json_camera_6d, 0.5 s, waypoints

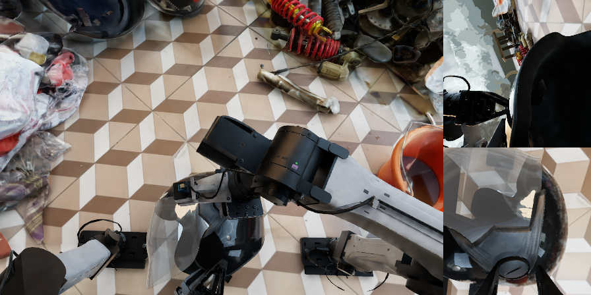R 4 107 480, -34 44 83, -14 -90 42, 42. L -5 228 458, 55 -73 40, -33 25 91, 22. Camera 725, -1 -32 -95
{"right": {"position": [0.004, 0.107, 0.480], "rotation": [-0.930, -0.029, -0.366, -0.137, -0.898, 0.418], "gripper": 0.042}, "left": {"position": [-0.005, 0.228, 0.458], "rotation": [0.768, 0.633, 0.102, -0.327, 0.251, 0.911], "gripper": 0.022}}

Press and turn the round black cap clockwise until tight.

{"right": {"position": [0.009, 0.106, 0.471], "rotation": [-0.931, -0.029, -0.363, -0.142, -0.889, 0.436], "gripper": 0.037}, "left": {"position": [-0.005, 0.229, 0.460], "rotation": [0.777, 0.625, 0.081, -0.318, 0.278, 0.906], "gripper": 0.018}}
